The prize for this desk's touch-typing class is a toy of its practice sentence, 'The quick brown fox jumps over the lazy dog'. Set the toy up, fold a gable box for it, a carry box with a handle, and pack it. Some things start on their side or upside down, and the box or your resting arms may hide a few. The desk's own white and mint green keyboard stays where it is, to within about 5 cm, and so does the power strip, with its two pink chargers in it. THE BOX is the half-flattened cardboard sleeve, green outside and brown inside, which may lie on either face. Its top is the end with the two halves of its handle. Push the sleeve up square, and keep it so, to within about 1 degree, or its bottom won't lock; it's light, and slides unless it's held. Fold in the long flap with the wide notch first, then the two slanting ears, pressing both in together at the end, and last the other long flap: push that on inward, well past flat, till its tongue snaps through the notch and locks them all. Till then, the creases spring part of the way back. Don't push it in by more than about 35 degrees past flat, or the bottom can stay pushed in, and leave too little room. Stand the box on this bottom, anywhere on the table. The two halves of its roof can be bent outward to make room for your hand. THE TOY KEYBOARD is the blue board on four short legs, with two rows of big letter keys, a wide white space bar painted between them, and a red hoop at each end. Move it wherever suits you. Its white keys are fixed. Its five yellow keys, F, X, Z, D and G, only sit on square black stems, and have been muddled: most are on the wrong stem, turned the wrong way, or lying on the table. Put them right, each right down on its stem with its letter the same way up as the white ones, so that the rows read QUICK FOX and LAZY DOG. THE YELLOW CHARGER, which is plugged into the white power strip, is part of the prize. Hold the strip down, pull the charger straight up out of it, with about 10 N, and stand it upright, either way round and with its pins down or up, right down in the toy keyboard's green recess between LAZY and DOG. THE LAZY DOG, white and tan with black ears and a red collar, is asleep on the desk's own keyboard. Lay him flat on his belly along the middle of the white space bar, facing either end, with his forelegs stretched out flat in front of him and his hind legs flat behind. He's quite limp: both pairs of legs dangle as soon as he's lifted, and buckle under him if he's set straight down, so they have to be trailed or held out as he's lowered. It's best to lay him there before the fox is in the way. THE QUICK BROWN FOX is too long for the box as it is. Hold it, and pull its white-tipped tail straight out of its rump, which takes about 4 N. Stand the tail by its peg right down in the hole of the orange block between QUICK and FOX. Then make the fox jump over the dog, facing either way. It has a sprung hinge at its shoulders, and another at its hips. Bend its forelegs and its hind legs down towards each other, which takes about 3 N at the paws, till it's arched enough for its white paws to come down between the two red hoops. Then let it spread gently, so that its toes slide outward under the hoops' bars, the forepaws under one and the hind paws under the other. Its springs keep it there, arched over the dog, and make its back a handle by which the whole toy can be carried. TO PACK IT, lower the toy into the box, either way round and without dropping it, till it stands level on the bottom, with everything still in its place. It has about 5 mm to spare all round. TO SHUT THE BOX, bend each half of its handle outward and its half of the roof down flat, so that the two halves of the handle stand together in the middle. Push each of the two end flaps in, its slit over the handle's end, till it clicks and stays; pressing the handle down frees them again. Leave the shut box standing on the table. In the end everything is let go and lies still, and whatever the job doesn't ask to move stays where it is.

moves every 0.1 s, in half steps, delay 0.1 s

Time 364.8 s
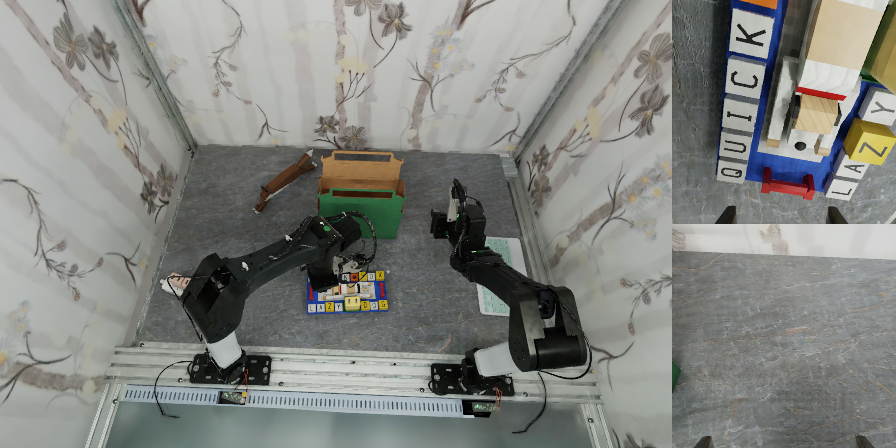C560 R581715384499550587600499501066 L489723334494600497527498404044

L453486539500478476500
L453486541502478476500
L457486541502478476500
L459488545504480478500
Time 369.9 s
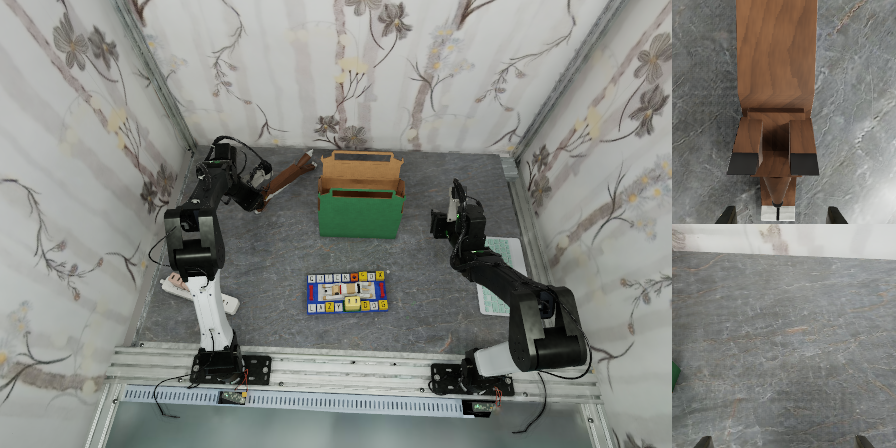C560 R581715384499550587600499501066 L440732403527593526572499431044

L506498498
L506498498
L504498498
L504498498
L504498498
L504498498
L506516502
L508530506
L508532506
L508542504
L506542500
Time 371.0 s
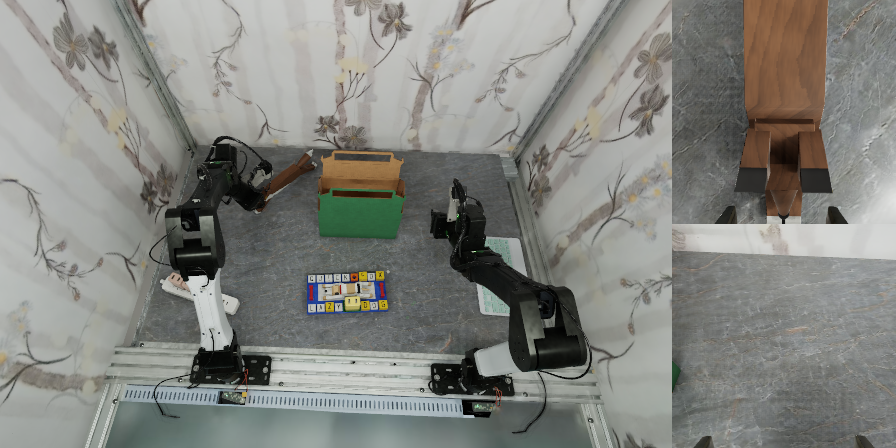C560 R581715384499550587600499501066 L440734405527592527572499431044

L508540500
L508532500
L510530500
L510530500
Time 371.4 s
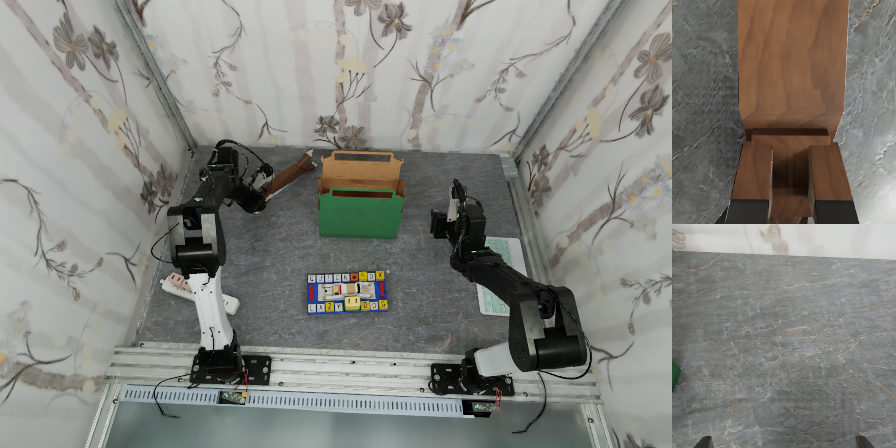C560 R581715384499550587600499501066 L440738405527592527572499430044

L512532498
L512534496
L512530496
L510524496
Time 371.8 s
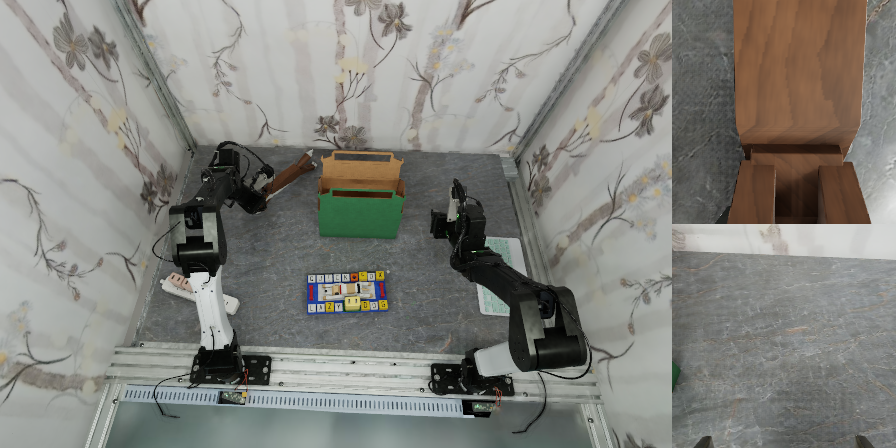C560 R581715384499550587600499501066 L440740406527592527572499430044

L510520494
L508516494
L508516492
L508516492
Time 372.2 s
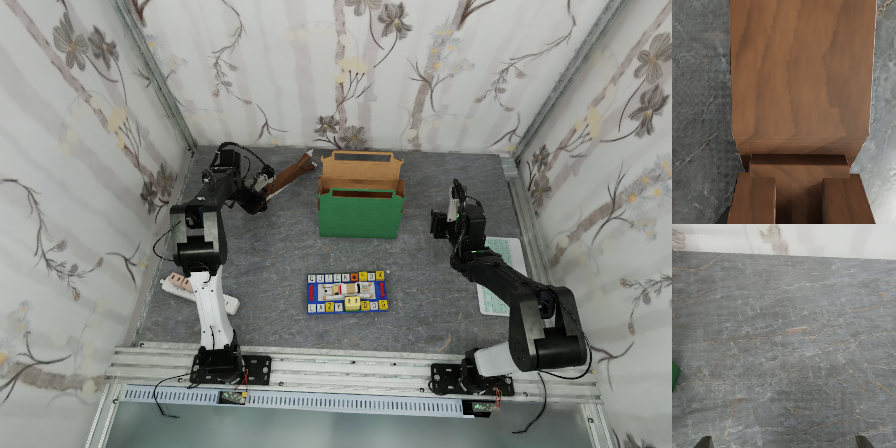C560 R581715384499550587600499501066 L440741407527592528572500430044

L508516492
L508516492
L508516492
L508516492
L508514494
L504510496
L500506498
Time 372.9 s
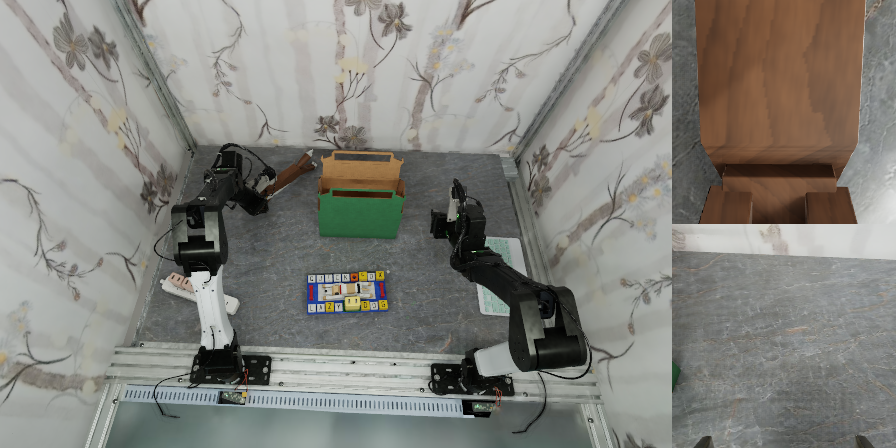C560 R581715384499550587600499501066 L442742406528592526572498430044

hold
hold
hold
L498502498498500500460
L498500498498500500460
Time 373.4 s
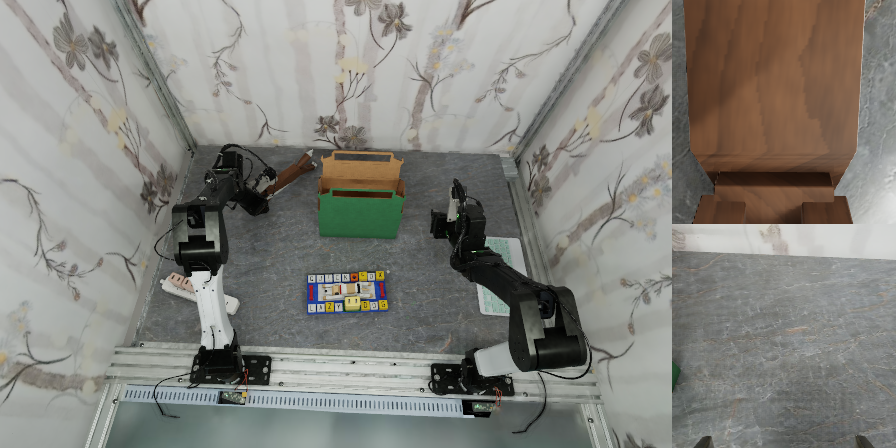C560 R581715384499550587600499501066 L442743406528592526572498431034

L498500498498500500477
L498500496498500500478
L498500496498500500478
L498500496498500500478
L498500496
L498500496
L498500496
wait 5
R498492472500494500486 L500482498
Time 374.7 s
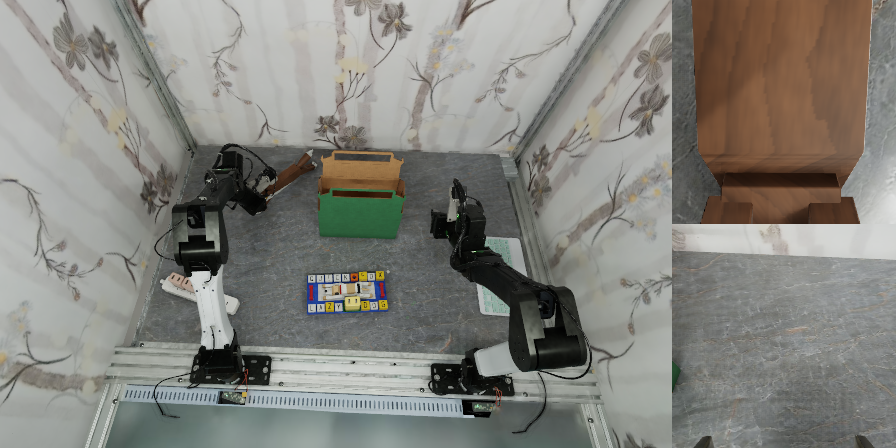C560 R581715384499550587600499501066 L442743406528592527572498431022

R493482442498488500486 L500462498
R491476418498482498493 L500442500
R489482436496484498500 L500444502
R481494436492480498500 L500434506
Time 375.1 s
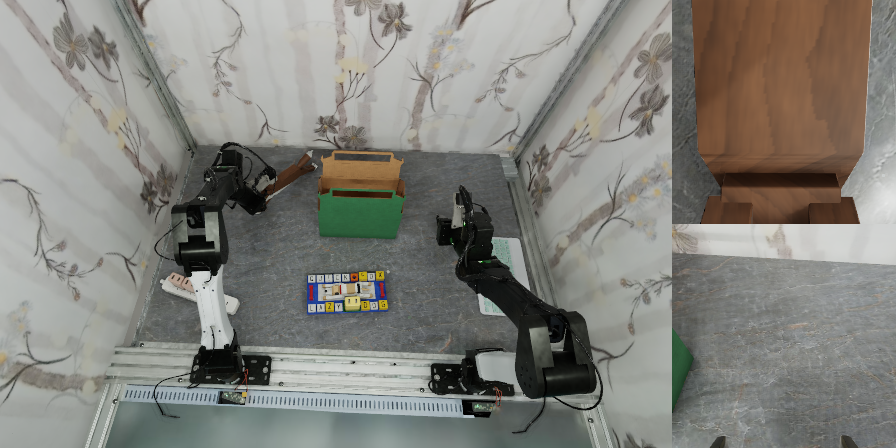C560 R581710376497547588600499505053 L442741404528593523572496431022

R473506430486476498500 L500420512508502502490
R469506412486470498500 L500406516510502502490
R475504432488476498500 L500412522514500502490
R469504432488472498500 L498428522516500502490
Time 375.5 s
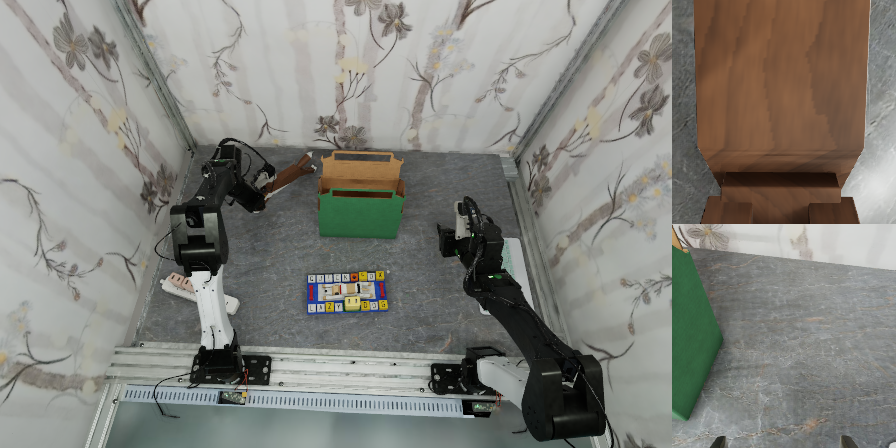C560 R578705367488546588599498514053 L442736403528594519572492431022

R461510429486468498500 L498442520516500502490
R455506415486464498500 L498444522518500502490
R451500415488460498500 L478442506520500500490
R449502419486458498500 L458440487522498500490
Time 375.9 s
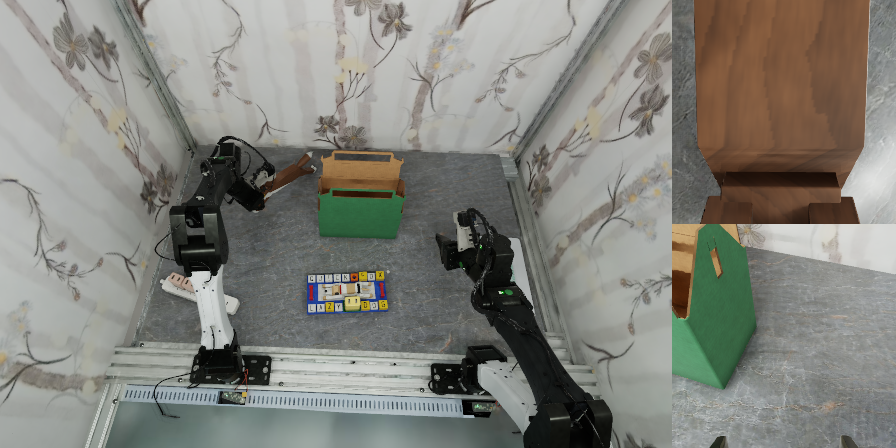C560 R574700357477546586596498527053 L442735402528595516572491431022

R445510423484458498500 L443438467522498500490
R443506427486458498500 L433430463524496500490
R441494433490456500500 L434428471528498500490
R439486435492456500500 L442434473528500498490
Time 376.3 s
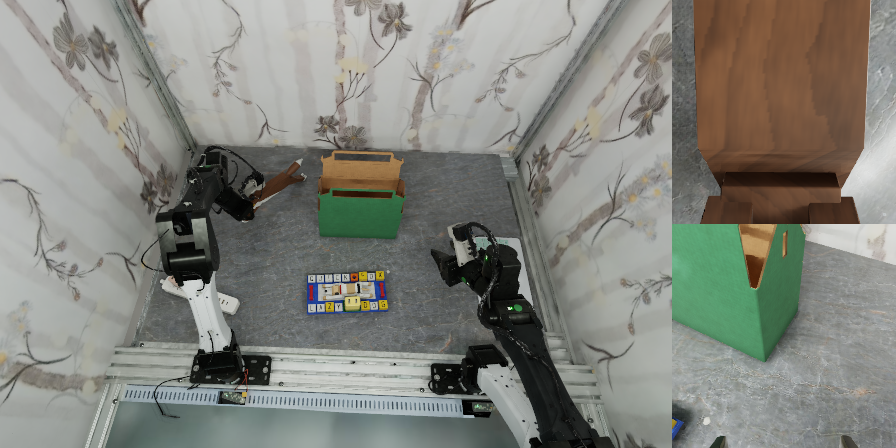C560 R568700347463548579590498543053 L433734391527595514575489435022

R439478441494456500500 L449438467526504498490
R437474443496456502500 L455442461526504496490
R439474445496456502500 L457442457526506496490
R439476445498456502500 L463442453526506496490
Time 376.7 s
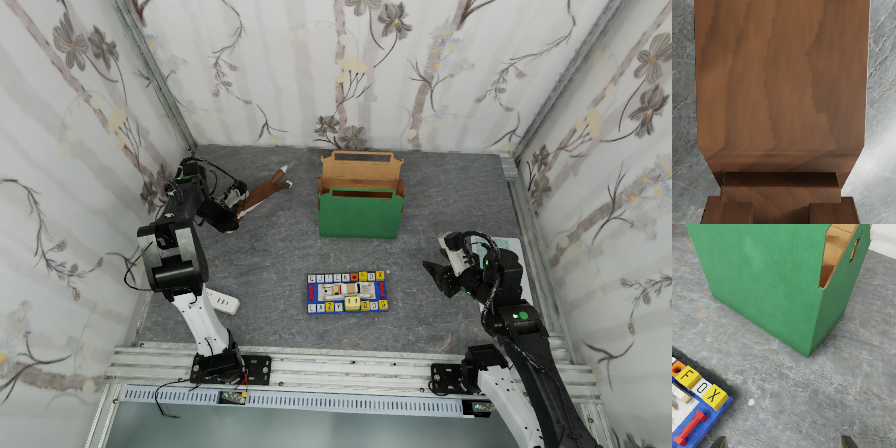C560 R561696339449549571581499559053 L424732380527595516577489437022

R439476447498456502500 L467442451526508496490
R439476447498456502500 L471444446524510496490
R437472449498456504500 L483446440524514494490
R437470451500456504500 L491448434522516492490
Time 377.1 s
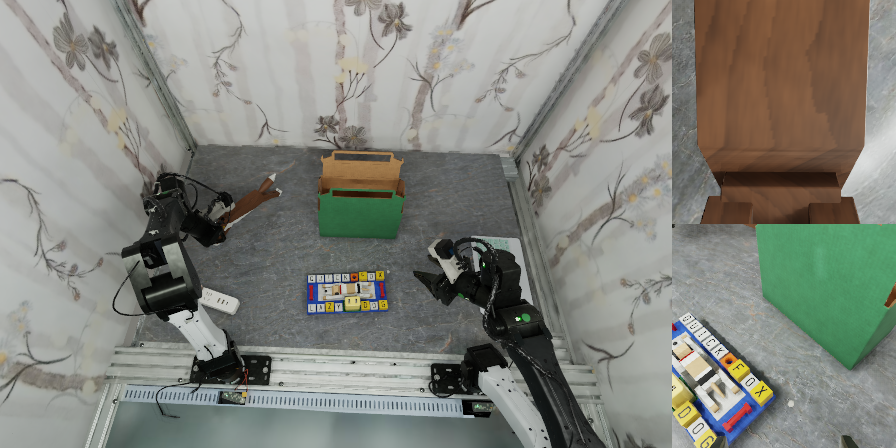C560 R553693333436548560568499573053 L417728369528594519577490437022

R437474453498458504500 L501450430522518492490
R431474453498458504500 L517450432522524490490
R427472455498458504500 L533452431522530490490
R429472459498460504500 L543456437522532490490
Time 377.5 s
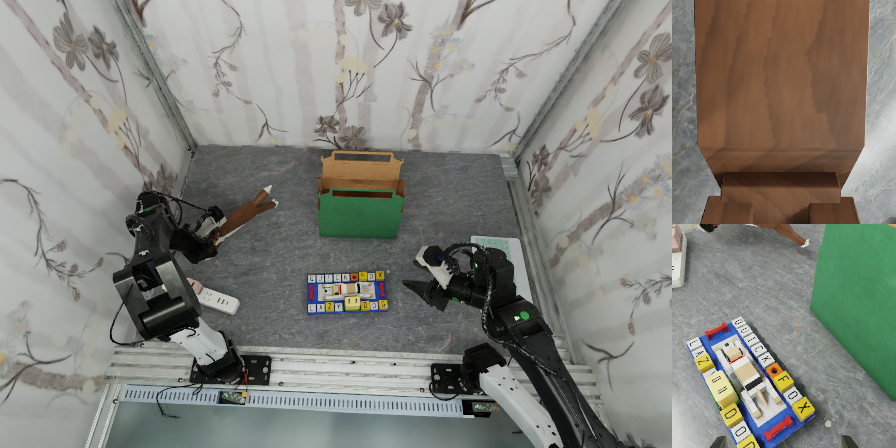C560 R543690327425547546552499585053 L415725356532593520573490432022

R424478471500466504500 L559458441522538488490
R414484481500468504500 L571458447522544488490
R430484491502478504500 L561462465520536488490
R458480505504490506500 L570464471520540488490
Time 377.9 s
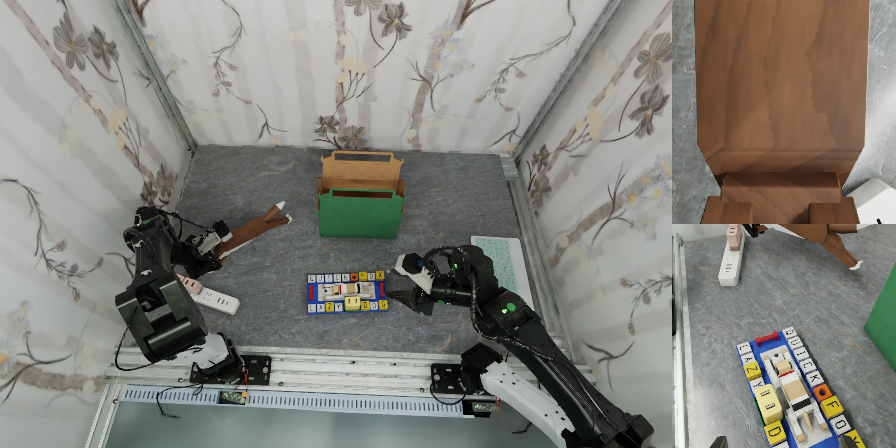C560 R531690321417548529534501594053 L421722345538591518560491421022

R482474508506500506500 L580468473518544486490
R492474506506500506500 L594468471518552484490
R494478504 L598466470516554484490
R494480502 L600466476516552484490
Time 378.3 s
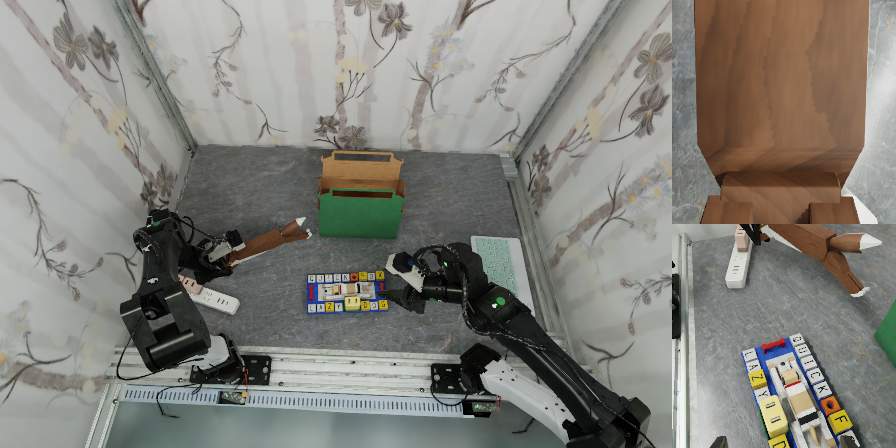C560 R528690322416547528532501595053 L431720341544589512541492409022

R494480500 L600468478514552482490
R494480500 L600470480514550482490
R494480500 L598470482512548482490
R492480500 L600470488510546482490
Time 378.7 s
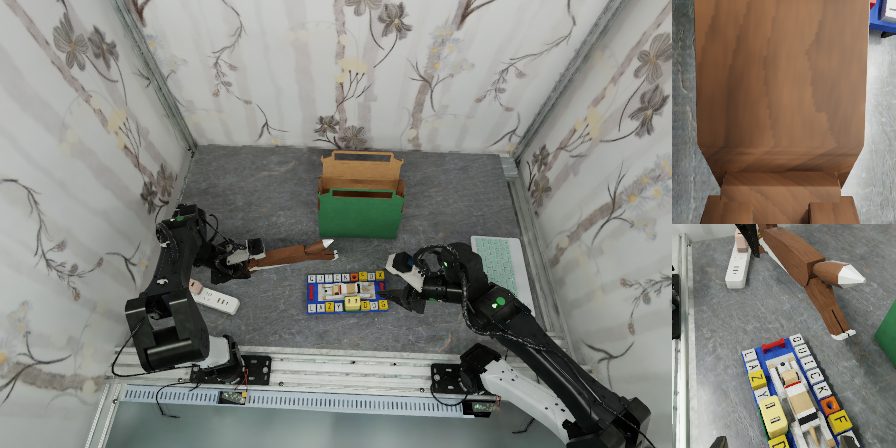C560 R528690322416547528532501595053 L445719338549587501514493401022

R492480500 L604468492510546480490
R494484500 L580470501508532482490
R496488500 L574470507508528482490
R496490500 L570470509508524484490
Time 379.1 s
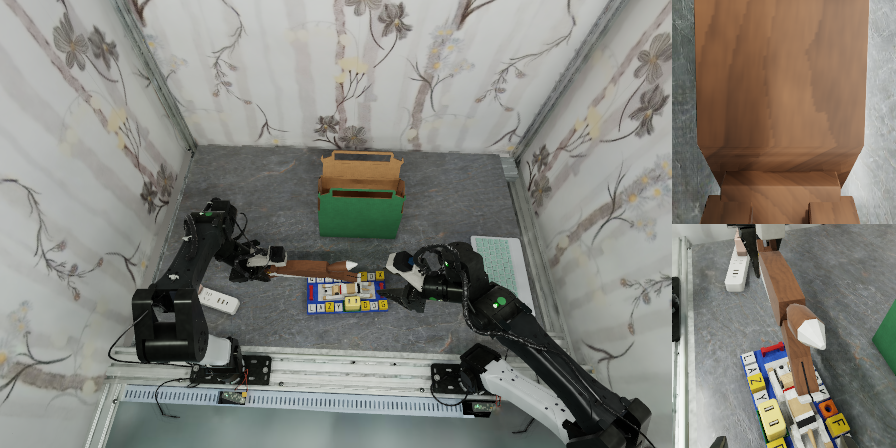C560 R528689322416546528532500595053 L458718336550586489491493401022

R496490500 L572470511508524484490
R494490498 L566470511508522482490
R494490498 L554478513508514482490
R496490500 L544484513508510484490
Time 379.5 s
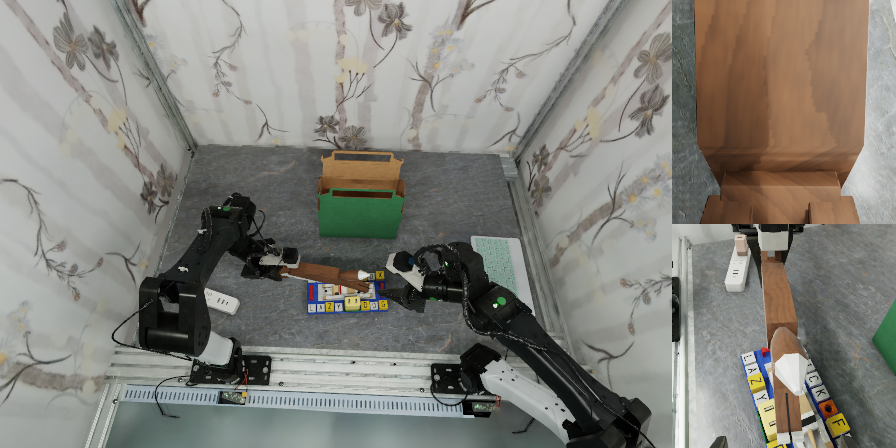C560 R528689322416546528532500595053 L466718336550585483478493403022

R496490500 L542486511508510484490
R496490500 L538488511508508484490
R494490498 L538488511508508484490
R494490498 L536486511508508484490
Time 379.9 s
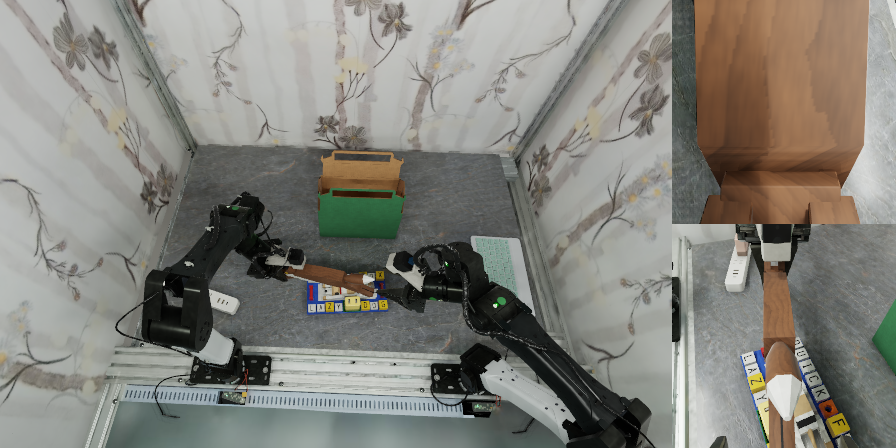C560 R528689322416546528532500595053 L469719336550585481473494404022

R496490500 L536488509506508484490
R496490500 L534486509506506484490
R496490500 L530482510506504486490
R494490498 L526478508506502486490
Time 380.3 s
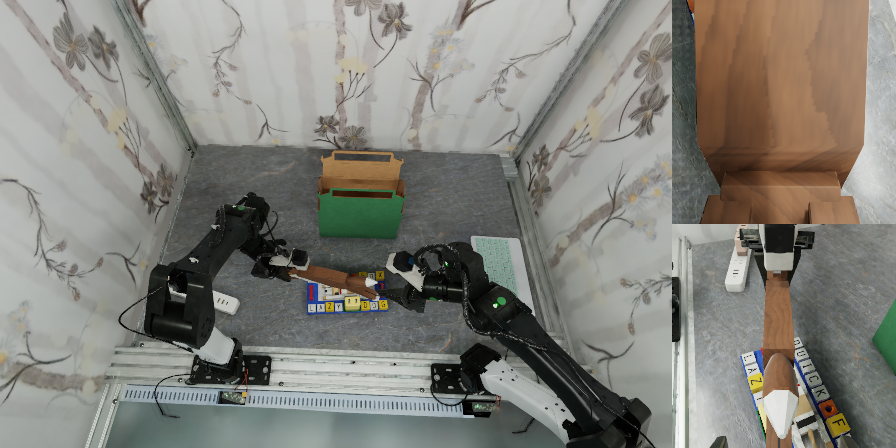C560 R528689322416546528532500595053 L471721337550584479470494405022

R494490498 L522478508506502486490
R496490500 L522478508506502486490
R496490500 L522478508506502486490
R496490500 L522478508506500486490
R494490498 L522478508506500486490
R496490498 L520478506506500486490
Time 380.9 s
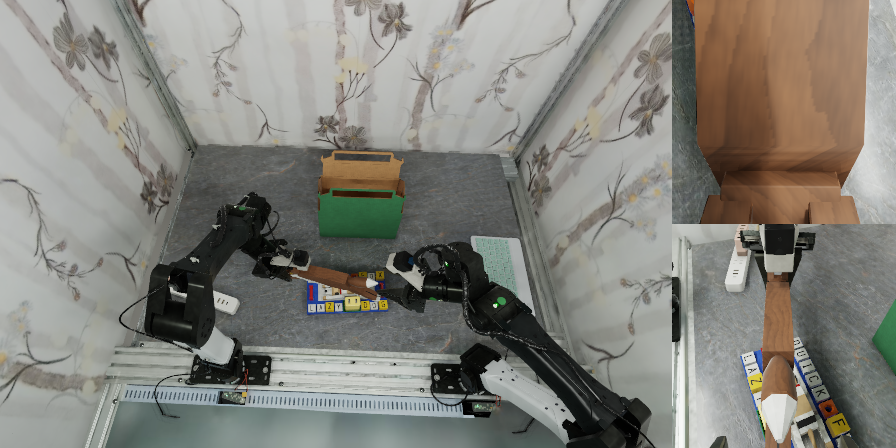C560 R528689322416546528532500595053 L471721337550584479469495405022

R496490500 L520478506504502486490
R496490500 L520476504504502486490
R496490500 L520476504504502486490
R494490498 L520476504504500486490
R494490498 L520476504504500486490
R496490500 L520476504504500486490
R496490500 L520476504504502486490
R496490500 L520476504504502486490
R494490498 L518478504504502488490
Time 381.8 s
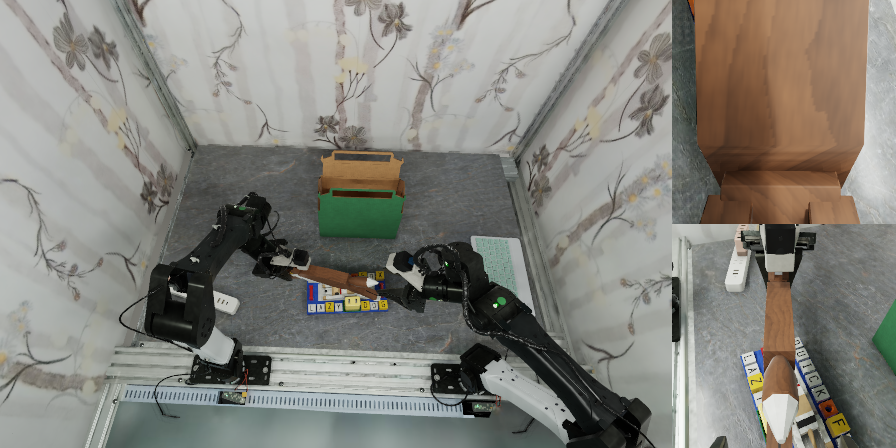C560 R528689322416546528532500595053 L472721337550584479469495405022

R494490498 L516480506504500488490
R496490500 L516480506504502490490
R496490500 L516480506504502490490
R496490500 L516480506506502490490
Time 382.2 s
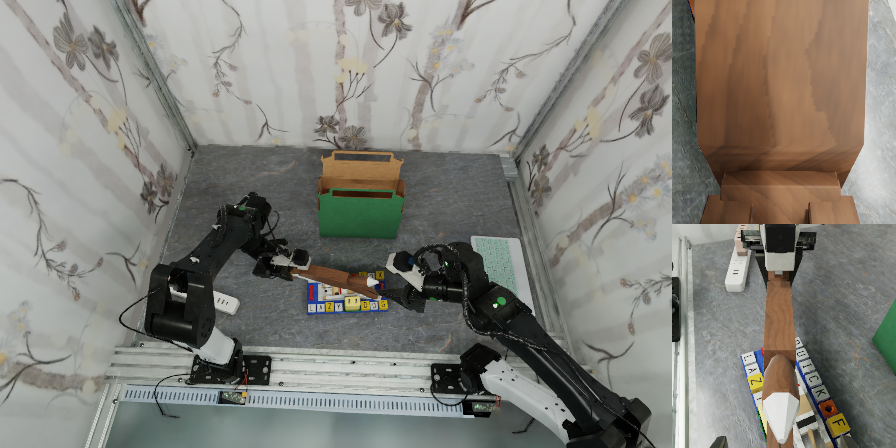C560 R528689322416546528532500595053 L472720337551583479469495405022

R494490498 L514482504504502490490
R494490498 L514482504504502490490
R496490500 L514482504504502490490
R496490500 L514482504504502490490
R496490500 L512486502504502492490
R494490498 L508494500504502498490
R496490498 L502500496502502502490
R496490500 L498506496502500504490
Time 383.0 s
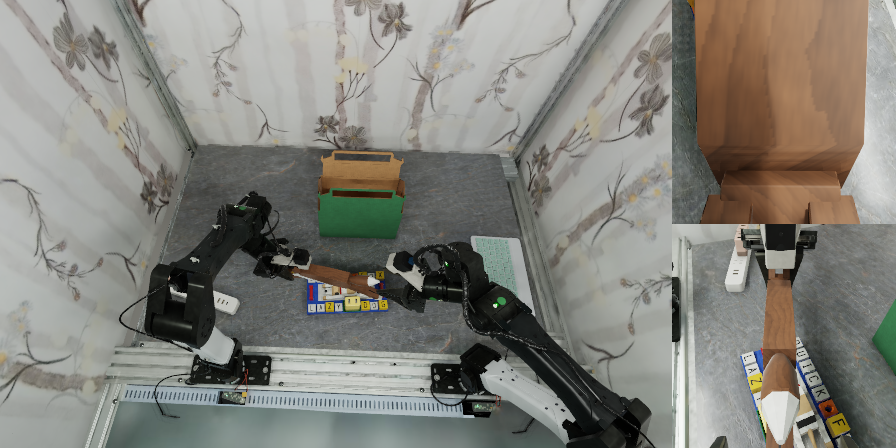C560 R528689322416546528532500595053 L473720337552583479469496405022

R496490500 L496506498
R496490500 L496504498
R494490498 L496504496
R494490498 L496506496
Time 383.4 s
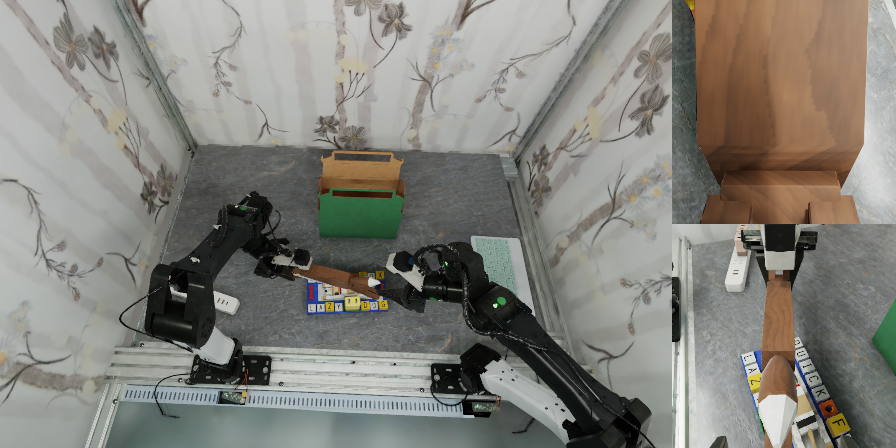C560 R528689322416546528532500595053 L473720337552583479468496405022

R496490498 L496506496
R496490500 L496504496
R496490500 L494504494
R496490500 L494504494
R496490500 L494504494
R494490498 L494504494
R494490498 L494506494
R494490498 L494504496
R496490500 L496502498
R496490500
R496490500
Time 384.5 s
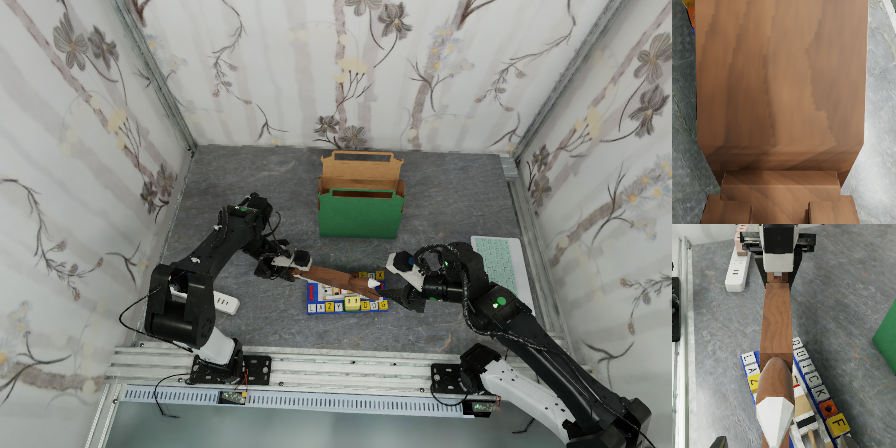C560 R528689322416546528532500595053 L473720336552583479468496405022

R496490500
R496490500 L496500500
R496490498 L496500500
R496492498
R496492498
R496492500
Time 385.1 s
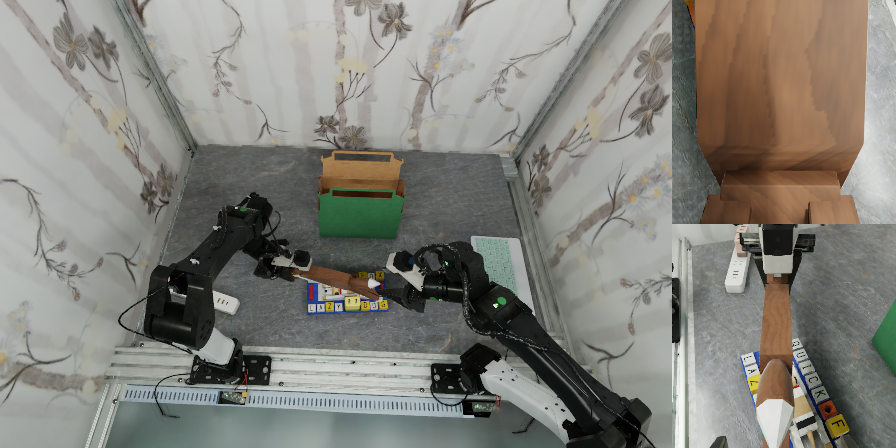C560 R528689322416546528532500595053 L473720337552583480469496405022

R496492500
R496492500
R496494500
R496494498
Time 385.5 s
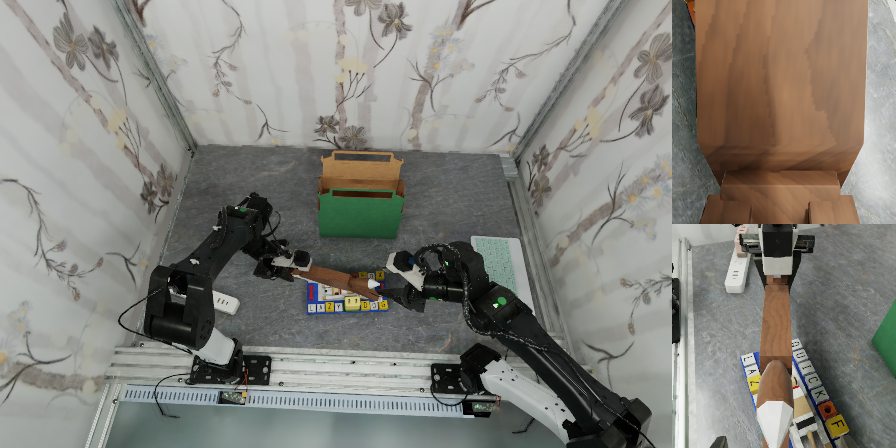C560 R528688322416546529532500595053 L473720336551584480469496405022

R496496498
R496496498
R496496498
R488512500498498506500
R478528500498498510500
R468540502498496512500
R464546503496496508500
R472528504498498506500
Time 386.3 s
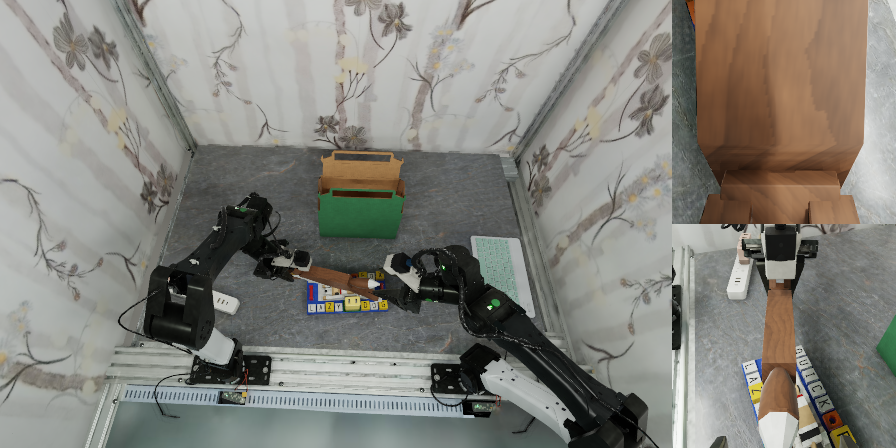C560 R525691322414542528531501595053 L473720336551584480469496405022

R474516508
R478520508
R478520508
R486524504
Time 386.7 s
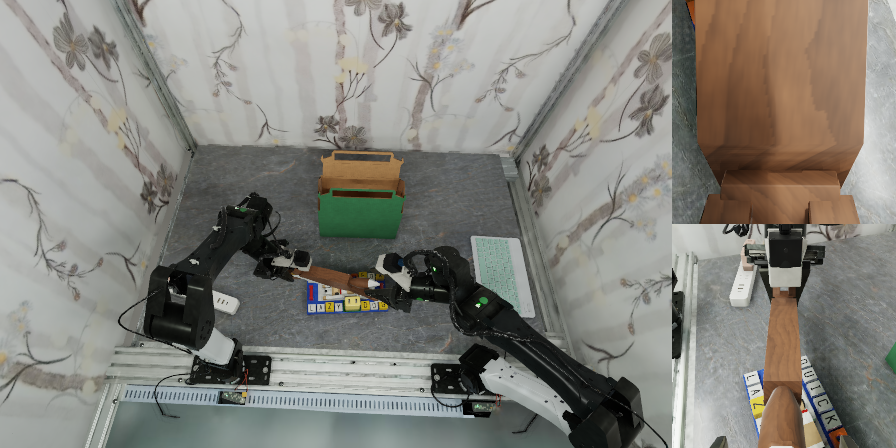C560 R521693324412540527530501595053 L473720336551584480469496405022

R488526504
R488526504
R486528504
R486530504
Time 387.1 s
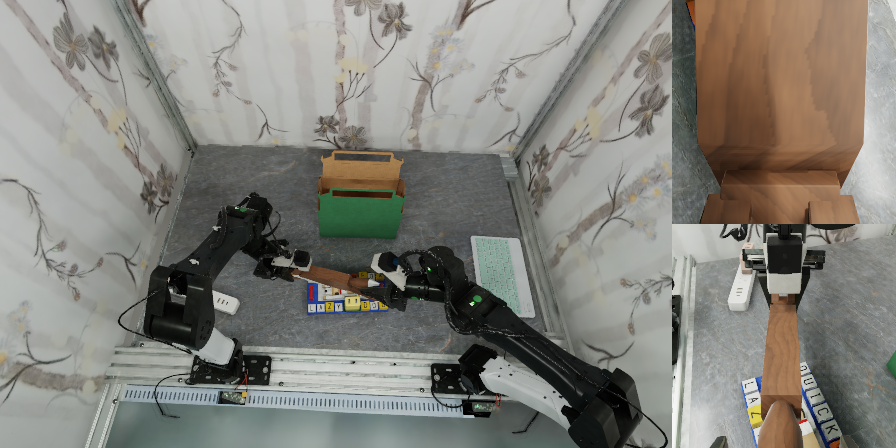C560 R518693325412539527530501595053 L473720336551584480469496405022

R488528502
R492524500
R498524498
R500522498
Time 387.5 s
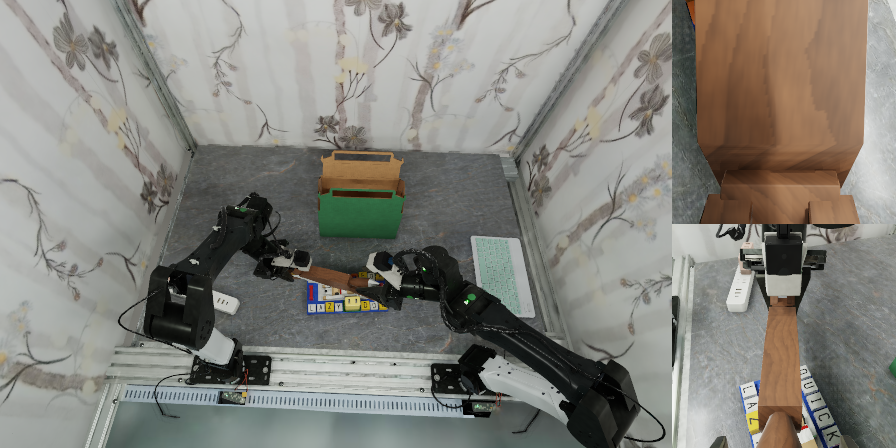C560 R516694325412539527530501595053 L473720336551584480469496405022

R502524496
R502524496
R502524496
R502524496
R502524496
R502524496
R500522496
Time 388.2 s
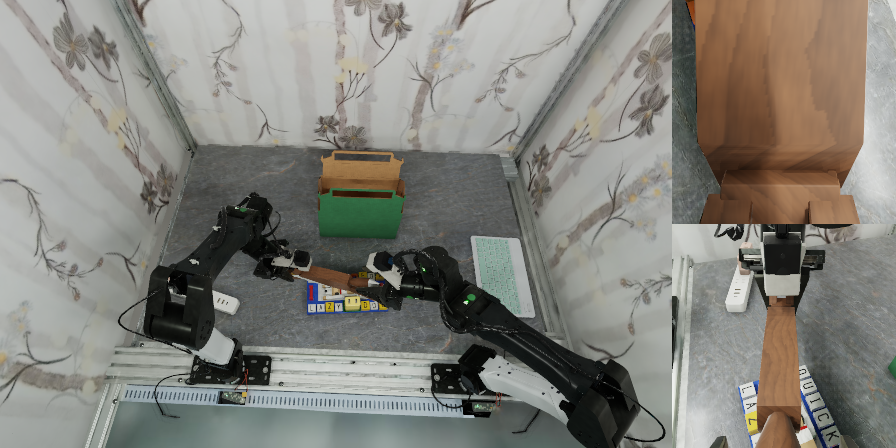C560 R516695325412540527530501595053 L473720336551584480469496405022

R500514498
R498506498
hold
hold
